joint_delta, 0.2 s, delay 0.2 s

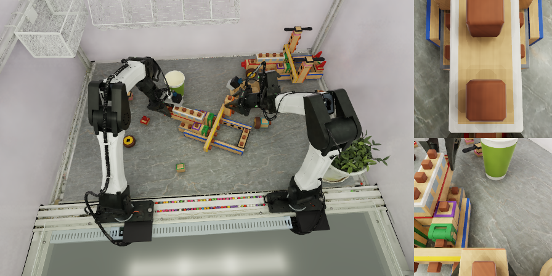R joints 12 103 53 5 -44 -34, 388 -98 100, 35 80 -50, 91 -41 -2, 31. L joints -10 132 108 -73 30 106, 394 145 53, -22 -46 -86, -91 41 1, 31. Camera -163 7 844, 47 -1 -88, -6 -100 -2

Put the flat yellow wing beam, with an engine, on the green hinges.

R503505504507501505469 L500500500500500500469
